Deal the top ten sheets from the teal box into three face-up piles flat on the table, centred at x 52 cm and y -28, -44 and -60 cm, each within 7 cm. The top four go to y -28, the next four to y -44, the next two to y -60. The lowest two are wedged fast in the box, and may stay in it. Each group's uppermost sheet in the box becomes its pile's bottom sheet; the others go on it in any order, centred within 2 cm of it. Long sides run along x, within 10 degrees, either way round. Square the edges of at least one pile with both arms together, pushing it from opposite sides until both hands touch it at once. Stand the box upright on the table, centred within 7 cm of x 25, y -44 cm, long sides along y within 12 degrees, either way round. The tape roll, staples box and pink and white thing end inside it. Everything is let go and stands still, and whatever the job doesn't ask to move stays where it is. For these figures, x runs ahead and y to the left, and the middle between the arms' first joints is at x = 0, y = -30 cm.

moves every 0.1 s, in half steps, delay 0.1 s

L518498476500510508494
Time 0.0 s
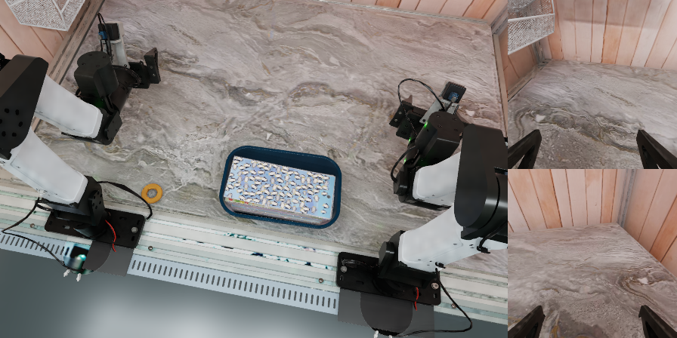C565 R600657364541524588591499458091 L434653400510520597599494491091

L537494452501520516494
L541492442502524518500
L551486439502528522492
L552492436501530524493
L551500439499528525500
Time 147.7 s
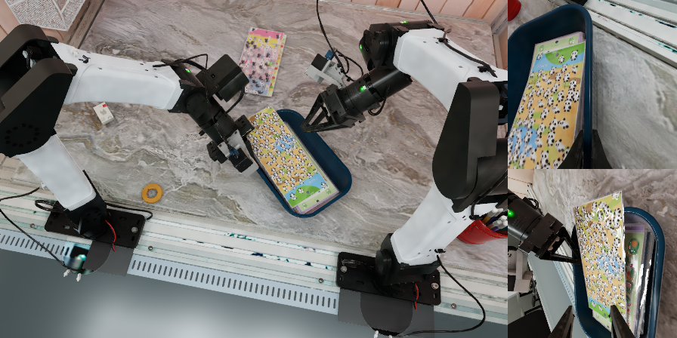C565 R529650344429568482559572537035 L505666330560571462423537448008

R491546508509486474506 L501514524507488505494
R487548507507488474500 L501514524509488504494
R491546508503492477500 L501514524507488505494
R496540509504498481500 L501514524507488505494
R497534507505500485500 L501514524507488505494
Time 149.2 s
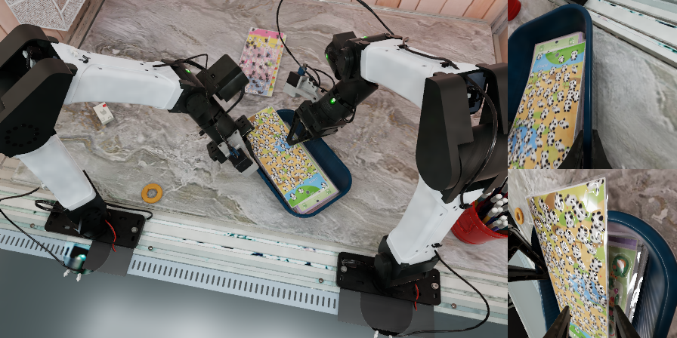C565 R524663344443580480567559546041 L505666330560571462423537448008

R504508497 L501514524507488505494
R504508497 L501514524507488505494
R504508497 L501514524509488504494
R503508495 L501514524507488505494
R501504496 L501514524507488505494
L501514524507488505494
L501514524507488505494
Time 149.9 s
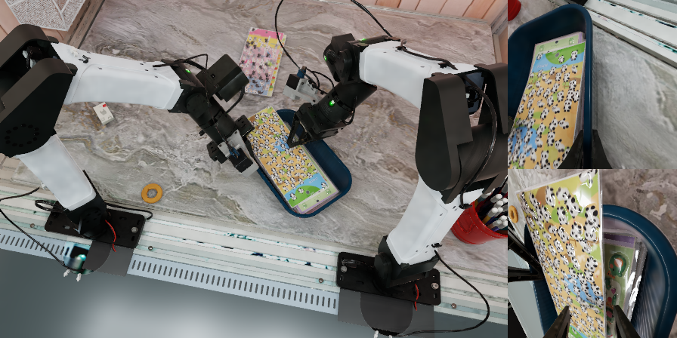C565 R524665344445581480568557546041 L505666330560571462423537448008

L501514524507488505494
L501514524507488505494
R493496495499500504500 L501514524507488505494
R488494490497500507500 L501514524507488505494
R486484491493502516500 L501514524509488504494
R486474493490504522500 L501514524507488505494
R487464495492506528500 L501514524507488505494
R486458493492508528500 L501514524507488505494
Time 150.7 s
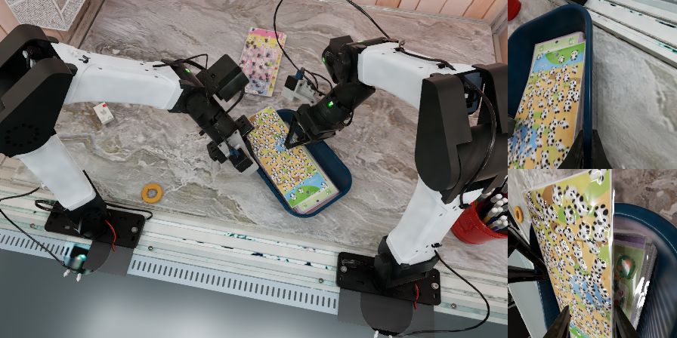C565 R523664343442579479566561544041 L505666330560571462423537448008

R488456490497510527500 L501514524507488505494
R487452484501512526500 L501514524509488504494
R482454483505514524494 L501514524507488505494
R479456488508516521494 L501514524507488505494
R478460492510516518492 L501514524507488505494
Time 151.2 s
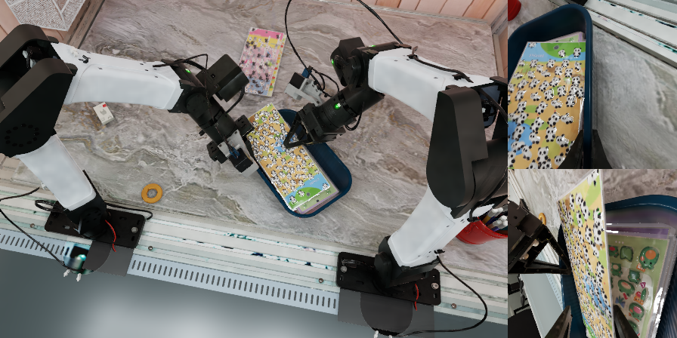C565 R521658339432571484561568540036 L505666330560571462423537448008

R476464495512516518495 L501514524509488504494
R473466495510514516493 L501514524507488505494
R469468496509512514495 L501514524507488505494
R476474501507510513492 L501514524507488505494
R483480506507508513495 L501514524507488505494
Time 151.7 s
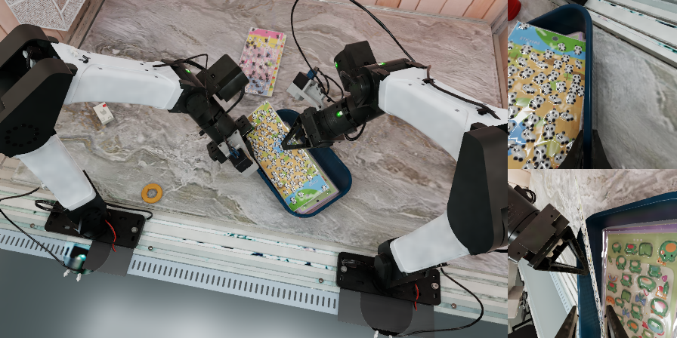C565 R518653336427568493561569539024 L505666330560571462423537448008

R489486508504506509500 L501514524507488505494
R491488508504504509500 L501514524507488505494
R491488508504502507500 L501514524509488504494
R491488506504500507500 L501514524507488505494
R493488504504498507500 L501514524507488505494
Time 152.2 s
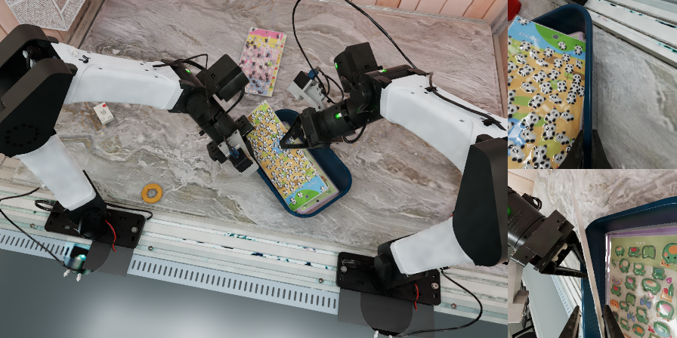C565 R518653337426568496562569537022 L505666330560571462423537448008

R493488504504498507500 L501514524507488505494
R493488504504498507500 L501514524507488505494
R493488504504498507500 L501514524507488505494
R493488504504498507500 L501514524509488504494
R493488504504498507500 L501514524507488505494
R495490503503498505500 L501514524507488505494
R496492503 L501514524507488505494
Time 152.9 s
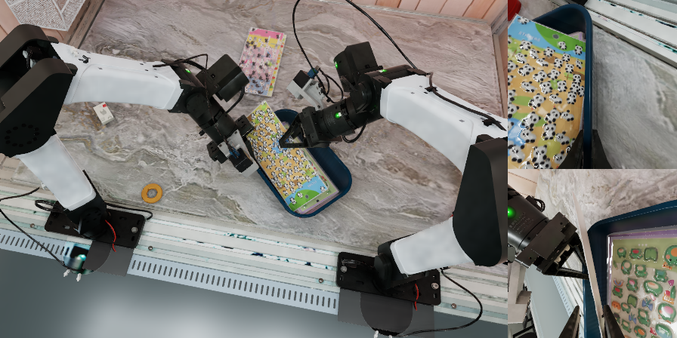C565 R517652337425566497560570538022 L505666330560571462423537448008

R498494502 L501514524507488505494
R498494502 L501514524507488505494
R498496502 L501514524507488505494
R498496502 L501514524507488505494
R498496502 L501514524509488504494
R498496502 L501514524509488504494
R498496502 L501514524507488505494
R498496502 L501514524507488505494
R498496502 L501514524507488505494
L501514524507488505494
R498496502 L501514524509488504494
R498496502 L501514524507488505494
L501514524507488505494
R503502505502500502487 L501514524507488505494
R508506509502500502487 L501514524507488505494
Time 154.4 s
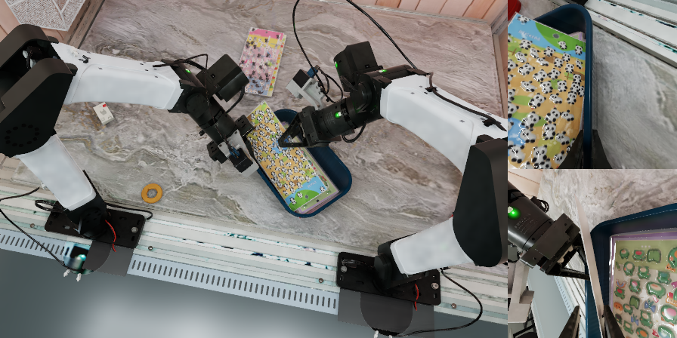C565 R517652337425566496560571538016 L505666330560571462423537448008

R513508512502500500484 L501514524509490504494
R514512509500500500490 L501514524509490504494
R516504509 L501514524507488505494
R512496498486502501500 L501514524507488505494
R521472504484500503500 L501514524507488505494
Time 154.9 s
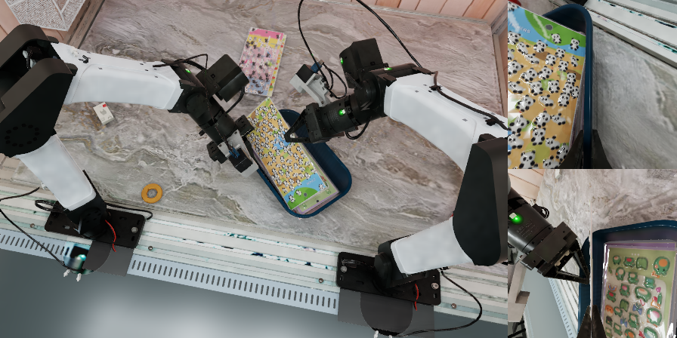C565 R518651339425566500559568543000 L505666330560571462423537448008

R533452512484500503500 L501514524507488505494
R545450521485500505500 L501514524509488504494
R551458518481500508500 L501514524509488504494
R537486501481498506500 L501514524507488505494
R520504488480496504500 L501514524507488505494
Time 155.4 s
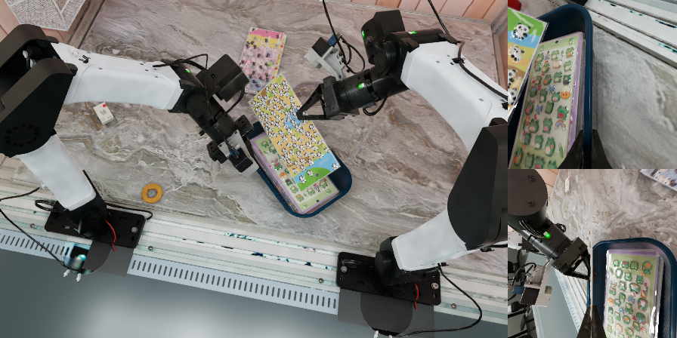C565 R524640346422563501557571542000 L505666330560571462423537448008

R506510478484496501500 L501514524509488504494
R503510485486498501500 L501514524509488504494
R502510491490498500500 L501514524507488505494
R503508495490500500500 L501514524507490505494
R504508497492500500500 L501514524509490504494
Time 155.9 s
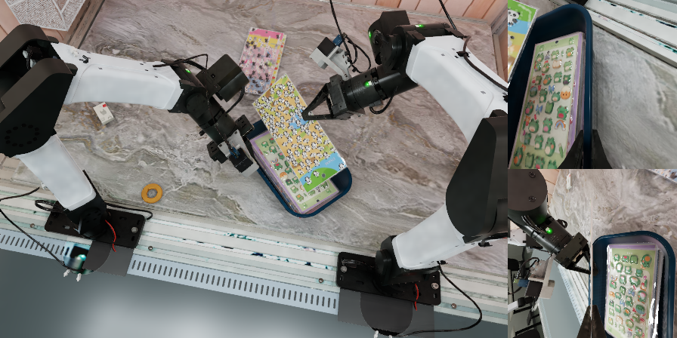C565 R526639345422562498556572540000 L505666331560571462423537447008

R504508497492500500500 L501514524509490504494
R504510497492500500500 L501514524509490504494
R502510498492500500500 L501514524507490505494
R502510498490500500500 L501514524507490505494
R504510497490500500500 L501514524507490505494
R504510499492500500500 L501514524509490504494
R504510497492500500500 L501514524509490504494
R502510498490500500500 L501514524507490505494
R504510497490502500500 L501514524507490505494
R504510497490502500500 L501514524507490505494
R504510497490502500500 L501514524509490504494
R502510498490500500500 L501514524509490504494
R502510498490500500500 L501514524507490505494
R502510498492500502500 L501514524507490505494
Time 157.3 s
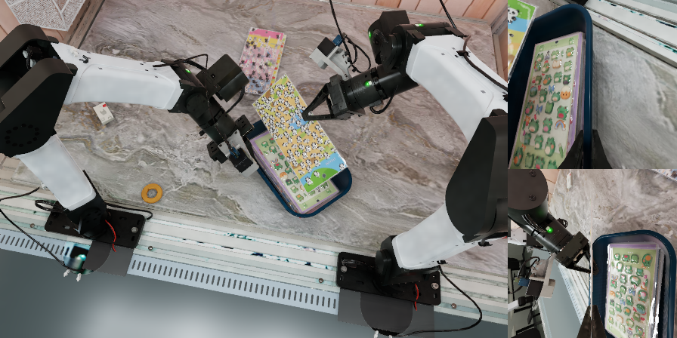C565 R526640345422562496556573539000 L505666331560571462423537447008

R502508498494500501500 L501514524509490504494
R502506498 L501514524509490504494
R502508498 L501514524507490505494
R502508498 L501514524507490505494
R497512527493508506500 L501514524509490504494
R491518557491516508500 L501514524509490504494
R486522582488522513500 L501514524507490505494
R490516569492518510500 L501514524507490505494
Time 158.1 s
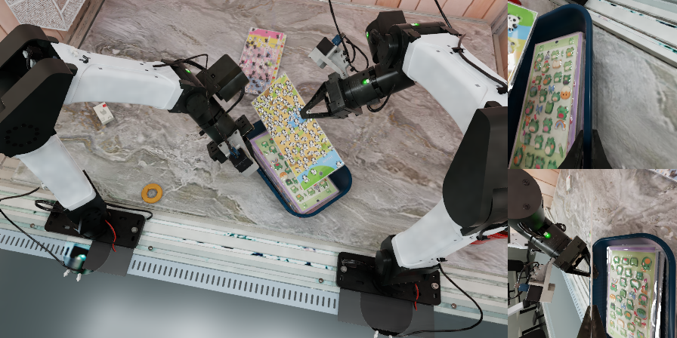C565 R525642349420560498556576534000 L505666331560571462423537447008

R491512575494520511500 L501514524507490505494
R490510582495522513500 L501514524509490504494
R488516599493526516500 L501514524509490504494
R491516577494522511500 L501514524507490505494
R492514579494522511500 L501514524507490505494
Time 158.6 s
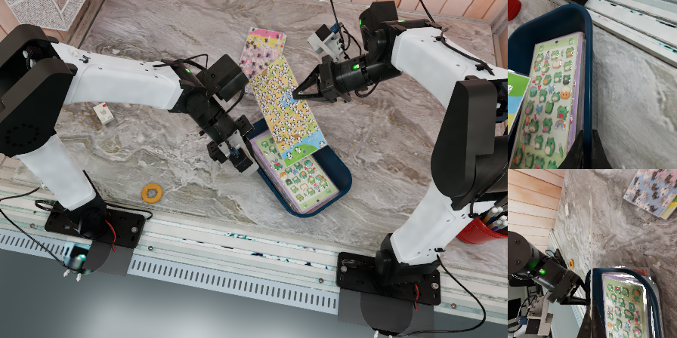C565 R522644362417555505554580526000 L505666331560571462423537447008

R491510586495524513500 L501514524509490504494
R488514600493526516500 L501514524507490505494
R491516577494520511500 L501514524507490505494
R492520579495520513500 L501514524507490505494
R489520584497522513500 L501514524509490504494
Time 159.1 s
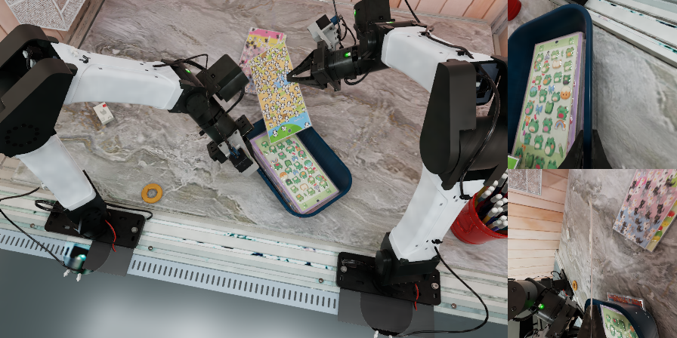C565 R520647376414549514551585515000 L505666331560571462423537447008

R488526599497526515500 L501514524507490505494
R491522577498520511500 L501514524509490504494
R492524579498520511500 L501514524509490504494
R490524588500522510500 L501514524507490505494
R486534601499524513500 L501514524507490505494
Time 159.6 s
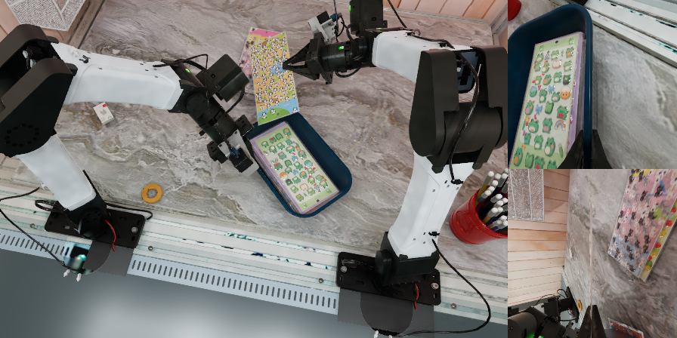C565 R519652390413543523546589506000 L505666331560571462423537447008

R491532575500520508500 L501514524509490504494
R491534577500522508500 L501514524509490504494
R491530586500524508500 L501514524507490505494
R488536602500528510500 L501514524507490505494
R494534581499524506500 L501514524509490504494
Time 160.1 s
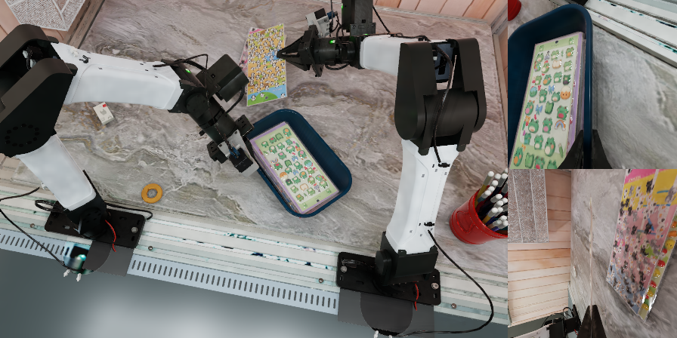C565 R516658403413538531540592499000 L505666331560571462423537447008

R496534578499526506500 L501514524509490504494
R493532587500526508500 L501514524507490505494
R491536604502530510500 L501514524507490505494
R494534579502524508500 L501514524507490505494
R500540549501518504500 L501514524509490504494
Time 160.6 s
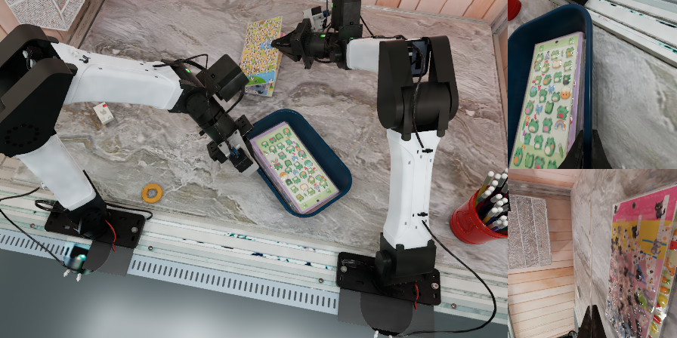C565 R514665416415534540534594491000 L505666331560571462423537447008

R506538529502514502500 L501514524509490504494
R505538525506510499500 L501514524507490505494
R506544521506510499500 L501514524507490505494
R506542519505508497500 L501514524509490504494
R506538517505508497500 L501514524509490504494
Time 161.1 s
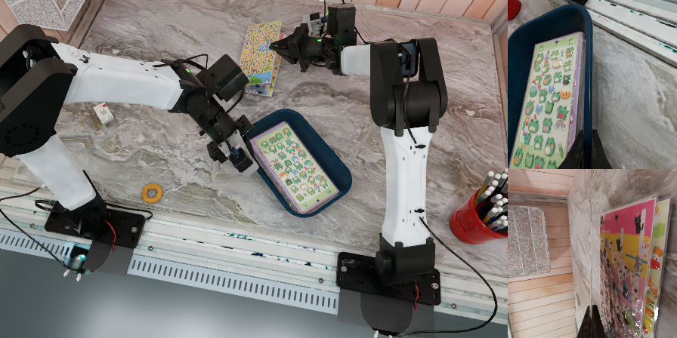C565 R513669418415533542532594490000 L505666331560571462423537447008

R505532515504508497500 L501514524507490505494
R505528515504508497500 L501514524507490505494
R505522513503508495514 L501514524507490505494
R503518514503508493508 L501514524507490505494
R503520514500508480511 L501514524509490504494
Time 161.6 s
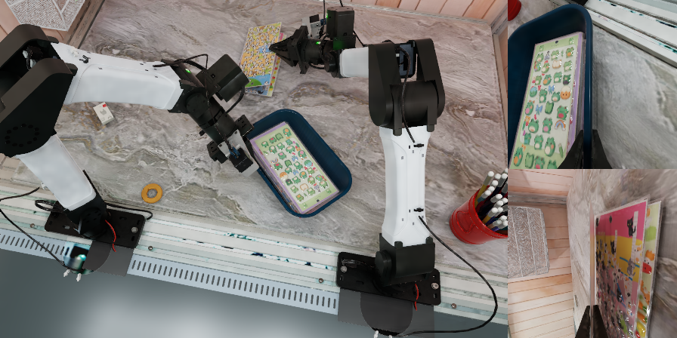C565 R513670418416533542532594491010 L505666331560571462423537447008

R503518514497506466500 L501514524509490504494
R515522511497506456506 L501514524507490505494
R529526504496506450500 L501514524507490505494
R544528497493506448500 L501514524509490504494
R550520496493506448500 L501514524509490504494
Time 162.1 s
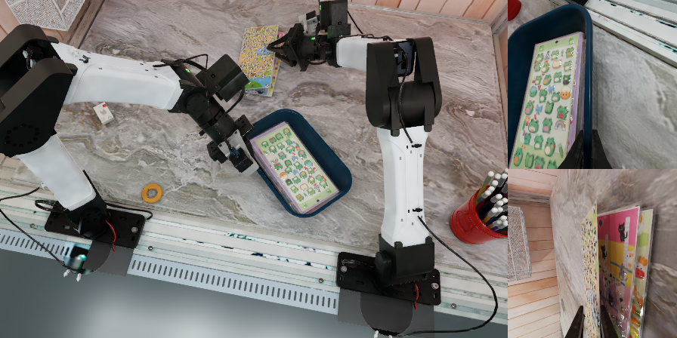C565 R514675418424551540550585486015 L505666331560571462423537447008

R553490497497504458509 L501514524507490505494
R553468499501504465509 L501514524507490505494
R549432498502504469515 L501514524509490504494
R543402501502504471510 L501514524509490504494
R542408475505496473510 L501514524509490504494
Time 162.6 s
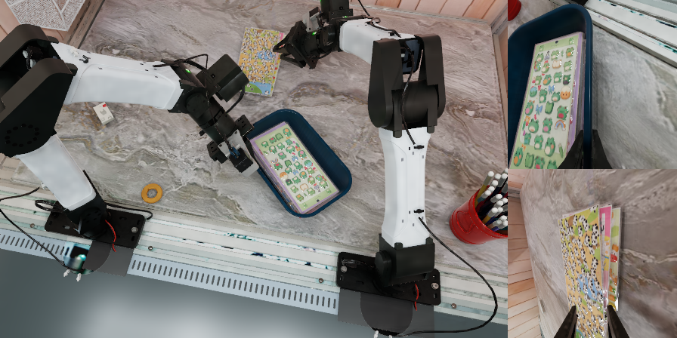C565 R519671417433565536564575485030 L505666331560571462423537447008

R540430445505486473505 L501514524507490505494
R538464419501480473500 L501514524507490505494
R538492408499476474505 L501514524509490504494
R537506404497474474505 L501514524509490504494
R536502407499472474500 L501514524507490505494
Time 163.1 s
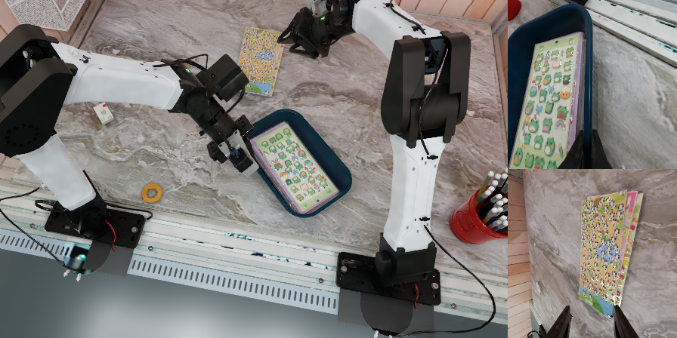C565 R522658404437572529574567496042 L505666331560571462423537447008

R532490410501470475505 L501514524507490505494
R532484408503470477505 L501514524509490504494
R532486408503470477500 L501514524509490504494
R531490404501470475505 L501514524507490505494
R531492404501470475505 L501514524507490505494
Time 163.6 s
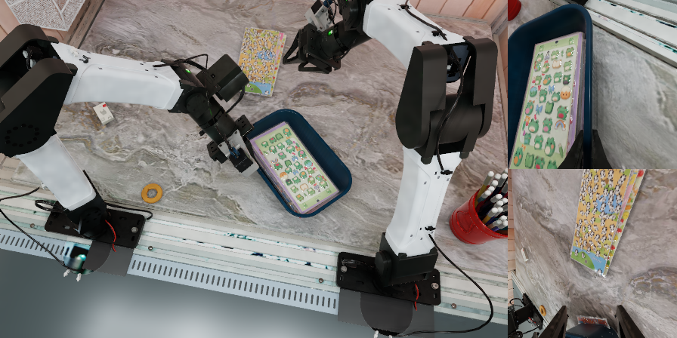C565 R525654387439577517579560512048 L505666331560571462423537447008

R529496404499470476500 L501514524507490505494
R530496400499468476505 L501514524507490505494
R528494400499466476505 L501514524507490505494
R526496399499466476500 L501514524509490504494
R524494397499466474505 L501514524509490504494
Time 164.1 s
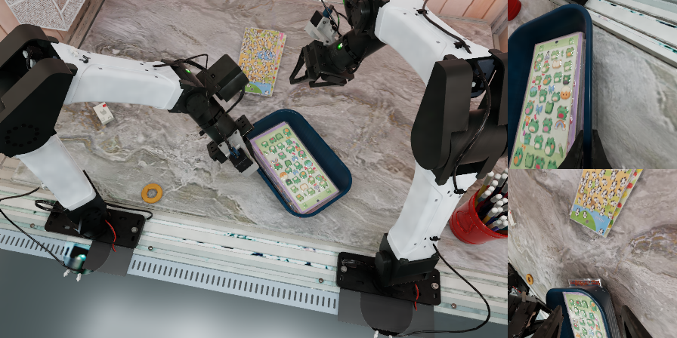C565 R528650370444583507581552528055 L505666331560571462423537447008

R525496395497466474505 L501514524507490505494
R526496397497468474500 L501514524507490505494
R529498394497468474506 L501514524509490504494
R531498394497466474505 L501514524509490504494
R530498396495466475500 L501514524507490505494
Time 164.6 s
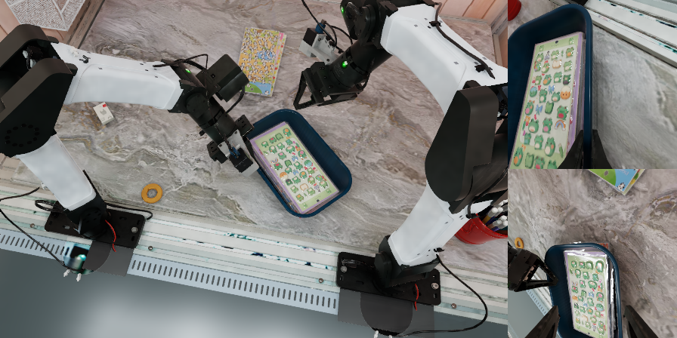C565 R530646354452587499579544543064 L505666331560571462423537447008

R519516412499476464509 L501514524507490505494
R507534425503484454509 L501514524509490504494
R508536449502492461505 L501514524509490504494
R512536467506502460509 L501514524509490504494
R517534482510508459509 L501514524507490505494
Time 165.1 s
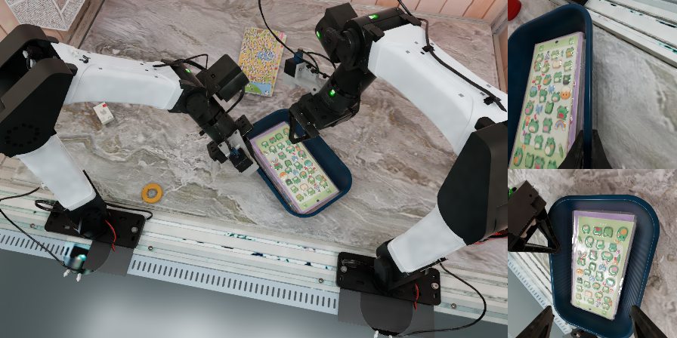C565 R528648339469595493576529558077 L505666331560571462423537447008

R514536481512508459505 L501514524507490505494
R512526487510506469500 L501514524509490504494
R517522494508508472509 L501514524507490505494
R518520496509508474509 L501514524507490505494
R517520492509508474505 L501514524507490505494
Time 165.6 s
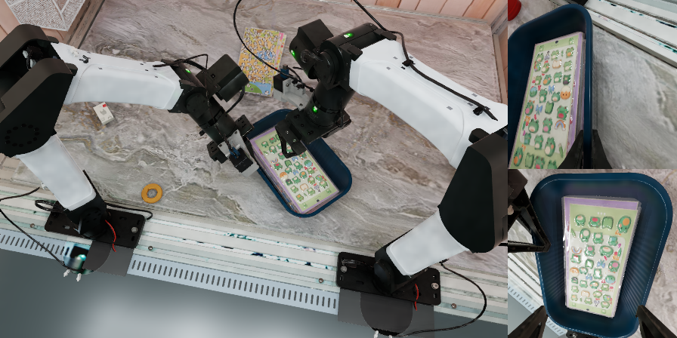C565 R526652336484599498580514559090 L505666331560571462423537447008

R514522489507506476500 L501514524509490504494
R516520490507506476500 L501514524507490505494
R517518492509506476500 L501514524507490505494
R515516495508506478500 L501514524507490505494
R518514498507506482500 L501514524509490504494
